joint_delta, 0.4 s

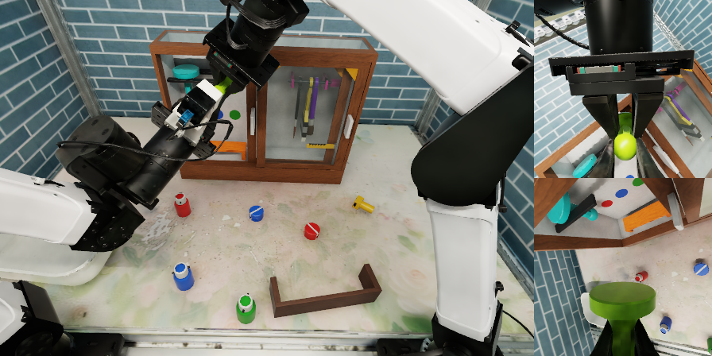R joints 48 117 138 -75 1 69, 326 58 319, 40 44 -80, -24 -79 -56, 18. L joints -44 77 24 75 -10 43, 291 69 319, 79 -50 36, -23 -78 -58, 21. Camera -118 -12 522, 74 -2 -68, 1 -100 3

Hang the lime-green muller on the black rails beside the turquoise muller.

R500504505498501500482 L497500499496496498512
